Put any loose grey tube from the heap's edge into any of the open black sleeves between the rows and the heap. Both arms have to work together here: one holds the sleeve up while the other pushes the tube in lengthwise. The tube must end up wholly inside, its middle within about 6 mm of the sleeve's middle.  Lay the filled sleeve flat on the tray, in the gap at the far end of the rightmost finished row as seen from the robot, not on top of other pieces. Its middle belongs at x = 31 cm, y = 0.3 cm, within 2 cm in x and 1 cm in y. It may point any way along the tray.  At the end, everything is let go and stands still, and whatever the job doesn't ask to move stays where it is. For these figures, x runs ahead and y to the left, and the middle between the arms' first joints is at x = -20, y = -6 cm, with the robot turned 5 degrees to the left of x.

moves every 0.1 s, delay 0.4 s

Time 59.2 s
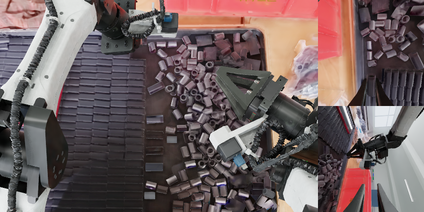C573 R517655311420503560501400505023 L482688342533594512496514401015

hold
hold
L501498500
L501498500
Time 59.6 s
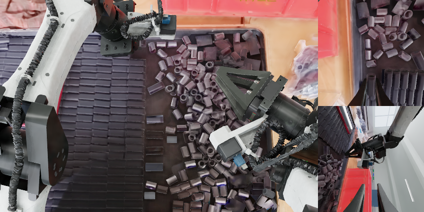C573 R517655311420503560501400505023 L481690342534594510496512401015

L501498500
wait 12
L500500501
L500502502
L500505502
L501508502
L501508502
L500511501
L500515500
L500515499
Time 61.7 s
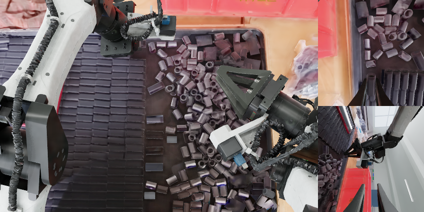C573 R517654311420502560501400505023 L481691342534594510496512401015

L500515500
L499515500
L499515500
L500515499
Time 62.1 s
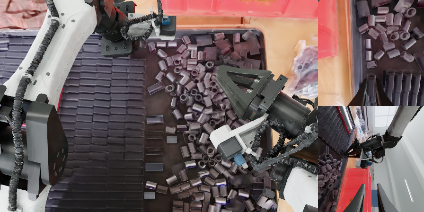C573 R517654311420502560501400505023 L481692342534593511496513401015

L500512500
L500512499
L499511499
L499511498
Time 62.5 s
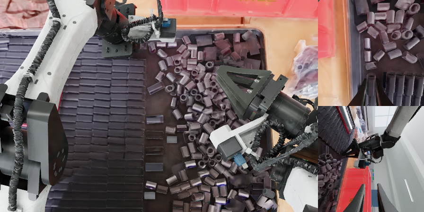C573 R517654311420502560501400505023 L481694342534593511496513401015

L499510499
L500510498
L500509499
L500507499
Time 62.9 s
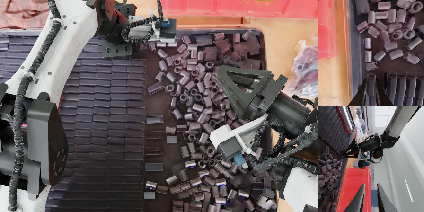C573 R517654311420502560501400505023 L481694343534593511496513401015

L500504499
L500500500
hold
L500499500
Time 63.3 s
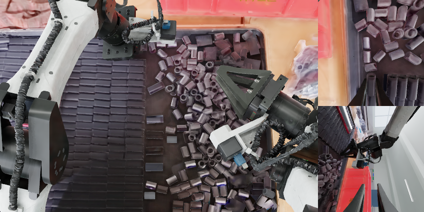C573 R517654311420502560501400505023 L481696342534593511496513401015

L499498500
L499497499
L499496499
L499496499
L499496499
L499496499500500500514
L500495499500500500511
L500495500500500500509
L499496496
L499496496
L499496496
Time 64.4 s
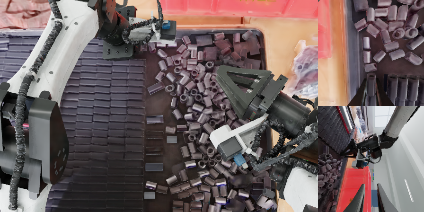C573 R517654311420502560501400505023 L481696343534593511496513401021

L500491496
L499485496
L499471498
L500458502
L498449499
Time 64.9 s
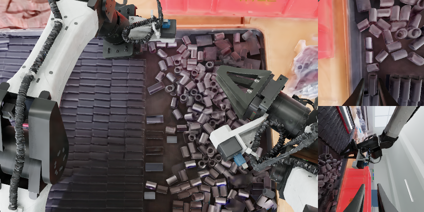C573 R517654311420502560501400505023 L481696343534593512496514401026

L495450492
L492462483
L489465480
L490471486
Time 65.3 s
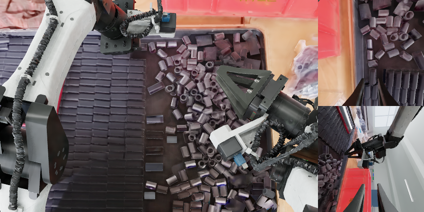C573 R517654311420502560501400505023 L481690343534593511496513401026

L492470492504500499500
L495473497505501499500
L497477499505501499500
L498478501505501499500
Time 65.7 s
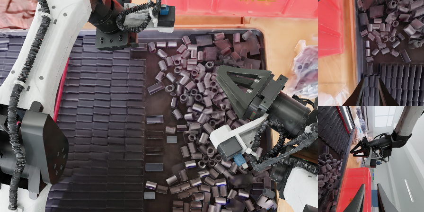C573 R517654311420502560501400505023 L480681340533594507496509400026

L497479501505501499500
L498479501505500499500
L498483501504500499500
L499491500
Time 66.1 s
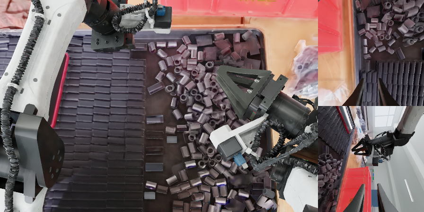C573 R517654311420502560501400505023 L479679338533594507496509400026

hold
L500507500
L500507500
L500507500
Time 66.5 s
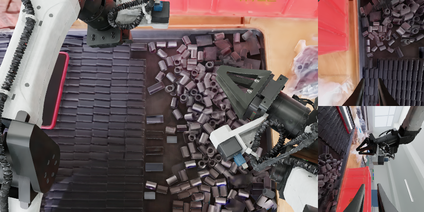C573 R517654311420502560501400505023 L478673339534593512496514401026

L500507500
L500507500
L500507500
L500506500
L500506500
L500506500
L500506500
L500506500
L500505500
L500503500
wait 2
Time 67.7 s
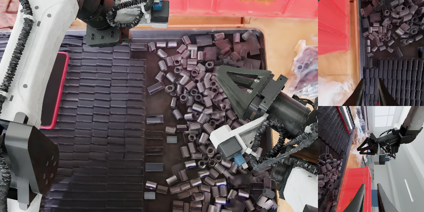C573 R517654311420502560501400505023 L478672339534593512496514401026

hold
hold
hold
hold
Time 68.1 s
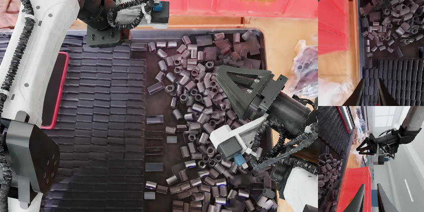C573 R517654311420502560501400505023 L478673339534593511496513401026

hold
hold
hold
hold
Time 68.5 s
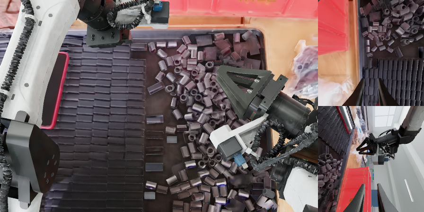C573 R517654311420502560501400505023 L478673339534593511496513401026

hold
hold
hold
hold
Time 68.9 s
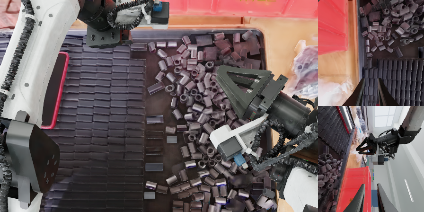C573 R517654311420502560501400505023 L478673338534593511496513401026

done
